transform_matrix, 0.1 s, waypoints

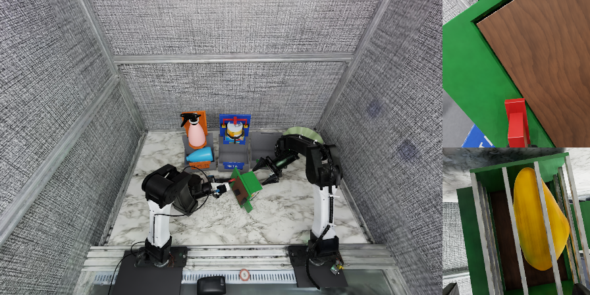R 310 -115 117, -38 84 -40, -91 -41 1, 79. L 300 29 94, 42 -90 -10, -72 -26 -65, 10. Camera -156 56 856, 66 1 -75, -1 -100 -2
right matrix: 0.152 -0.912 -0.380 0.310 -0.366 -0.409 0.836 -0.115 -0.918 0.012 -0.396 0.117; gripper: 0.079
left matrix: -0.558 -0.717 0.418 0.300 -0.342 -0.260 -0.903 0.029 0.756 -0.646 -0.101 0.094; gripper: 0.010

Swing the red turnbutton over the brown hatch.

right matrix: 0.158 -0.911 -0.381 0.309 -0.361 -0.412 0.836 -0.115 -0.919 0.006 -0.394 0.117; gripper: 0.080
left matrix: -0.417 -0.817 0.398 0.295 -0.301 -0.289 -0.909 0.031 0.858 -0.498 -0.125 0.082; gripper: 0.006
